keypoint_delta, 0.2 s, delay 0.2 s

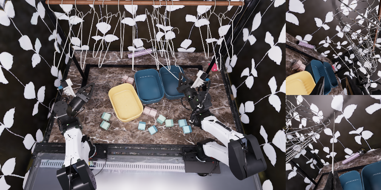R 195 680 502, -35 -15 92, 67 65 36, 3. L -253 693 446, 52 -8 85, 44 -82 -35, 36. Camera 961, 0 87 49, 100 0 0

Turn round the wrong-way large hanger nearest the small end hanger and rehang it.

R541531520424503444403505443 L483524548552504447586529432
